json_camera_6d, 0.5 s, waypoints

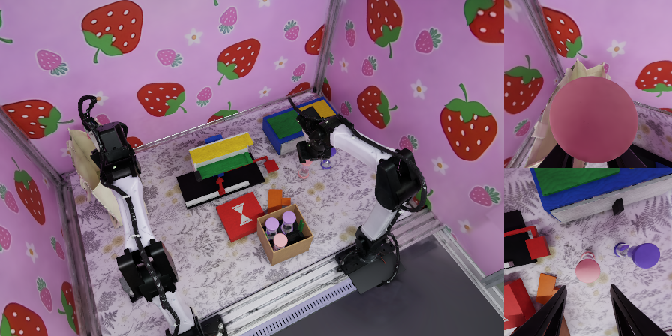R 204 -39 1179, -5 28 96, 98 -15 10, 58. L -432 -56 981, -60 -24 77, 71 -60 37, 35. Camera 1096, -1 -56 -83
{"right": {"position": [0.204, -0.039, 1.179], "rotation": [-0.166, -0.948, 0.271, 0.985, -0.145, 0.096], "gripper": 0.058}, "left": {"position": [-0.432, -0.056, 0.981], "rotation": [-0.371, -0.764, -0.529, 0.712, -0.599, 0.366], "gripper": 0.035}}

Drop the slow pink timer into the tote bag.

{"right": {"position": [0.204, -0.039, 1.179], "rotation": [-0.166, -0.948, 0.271, 0.985, -0.145, 0.096], "gripper": 0.058}, "left": {"position": [-0.475, -0.063, 1.003], "rotation": [-0.402, -0.727, -0.556, 0.610, -0.666, 0.429], "gripper": 0.025}}
